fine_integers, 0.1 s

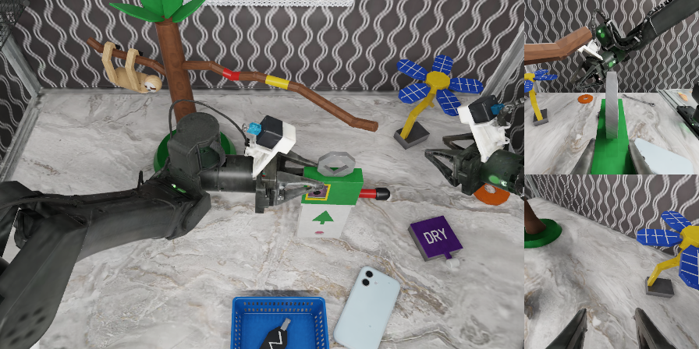R 434 -310 174, 73 54 -42, 60 -80 1, 45. L 340 -79 217, -3 -100 -3, -100 3 3, 27. Camera 0 4 714, 57 0 -82, 0 -100 1
43435,-31013,17356,-22713,-7664,-14573,4543,34030,-7920,21705,12221,-12225,11554,2703

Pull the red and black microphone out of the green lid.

40301,-27428,16337,-21707,-9874,-12207,4486,33196,-7409,18957,11686,-12720,10672,0
